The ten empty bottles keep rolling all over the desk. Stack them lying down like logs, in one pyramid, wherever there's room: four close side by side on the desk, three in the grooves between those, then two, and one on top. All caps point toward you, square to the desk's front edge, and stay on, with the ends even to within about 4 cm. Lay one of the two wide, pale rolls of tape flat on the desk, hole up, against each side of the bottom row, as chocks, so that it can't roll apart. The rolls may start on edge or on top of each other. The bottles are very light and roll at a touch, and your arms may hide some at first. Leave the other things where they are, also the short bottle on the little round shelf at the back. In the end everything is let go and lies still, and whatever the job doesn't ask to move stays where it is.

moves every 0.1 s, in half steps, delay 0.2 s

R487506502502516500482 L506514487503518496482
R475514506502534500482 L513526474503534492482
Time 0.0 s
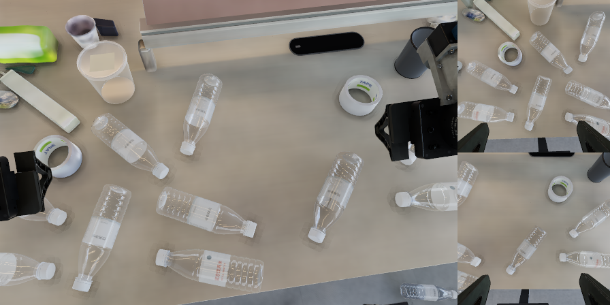C567 R569602305494588548599499514092 L435601284495587549599499512092

R436534517502538500491 L505558450502542488491
R410548527504538501500 L497574438500546488500
R387560531502536502500 L488602427493548484500
R380566534502538502500 L483620422487548479500
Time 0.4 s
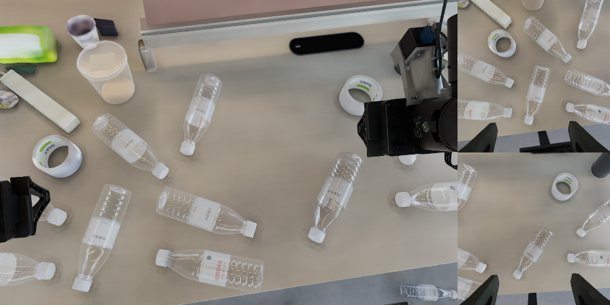C567 R560607308497588547600499508075 L433611278504590544600493504075

R373564541501538504500 L486628418486546477500
R369558542505538505500 L486626420486544475500
R369556542505538505500 L488622431488538478500
R364550543507536507500 L486618439487532479500
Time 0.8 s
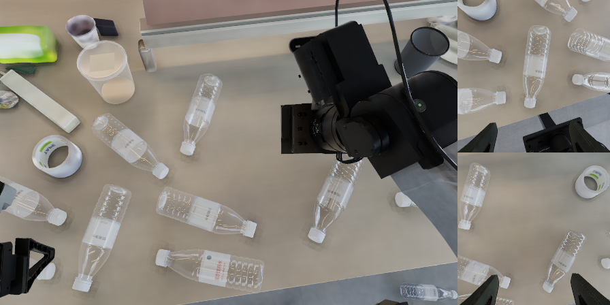C567 R536619313501589545600499500075 L429633263523593529597479492075

R364546547509536508500 L490596462496524489500
R362546547511534508500 L494576477499518494500
R360552546509532508500 L499544494504512499500
R361556542507530507500 L502526502504506499500
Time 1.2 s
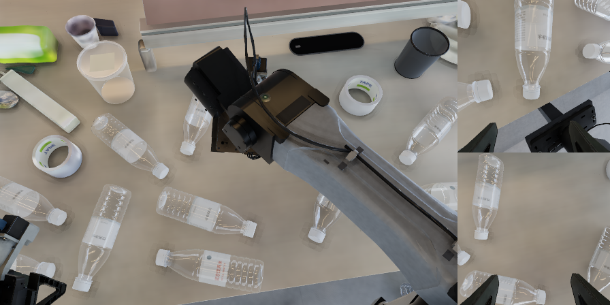C567 R512633317507591542599498488075 L428652253537591517592466484075

R374560537506524503500 L501512504
R384566534506520503500 L501504504
R423564525506514501500 L501502506
R458562517506512501500 L499502506
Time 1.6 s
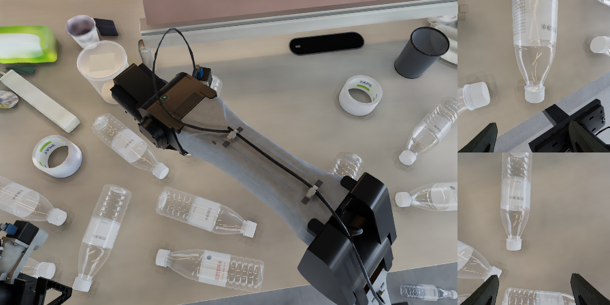C567 R489646323511591540598498478075 L428656252538591516592465481075

R487538516506508501500 L499502506
R497520516506506501500 L499502506
R505514509504504499500 L501500504
R505512507 L501500504
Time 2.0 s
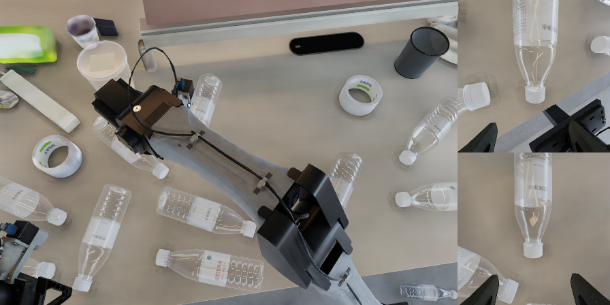C567 R482656325511591539597499475075 L428657252538591516592466481075

R503506507 L501500504
R501500506
R501498508
R501498508
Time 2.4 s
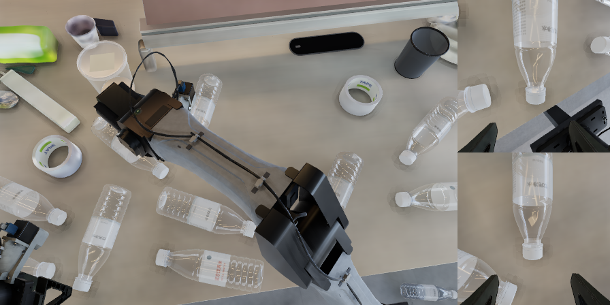C567 R482657325512591539597498475075 L428657253538591517592465480075

R501498506
R501500504
hold
hold
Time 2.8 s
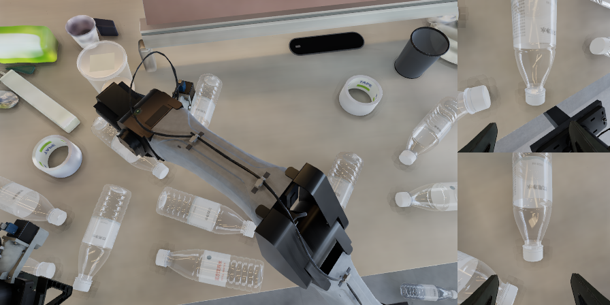C567 R482657326512591541596499474075 L428657253538591517592465479075

hold
hold
hold
hold
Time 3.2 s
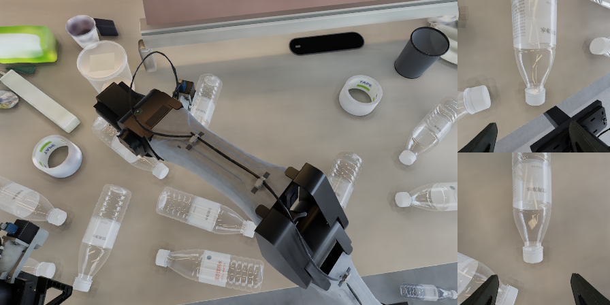C567 R482657326512590541596499473075 L428657253538591517592465479075

hold
R498516502
R498534502498500498500
R501560504
R507580507
R511586508495500495500
R517580509495500493500
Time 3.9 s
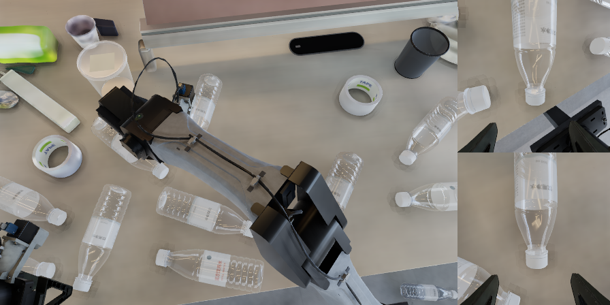C567 R481662327511590542596501473075 L428657253538591517592465479075

R511554508
R508534503
R506518503
R506510503
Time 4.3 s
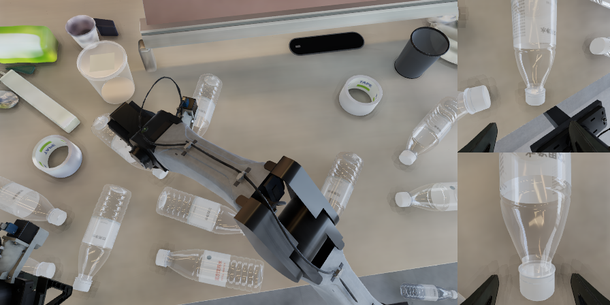C567 R482673327513590541596499473075 L428657253538591517592465479075

R506508501
R506508501
R506508501
R506508503
R504506503
R504506503
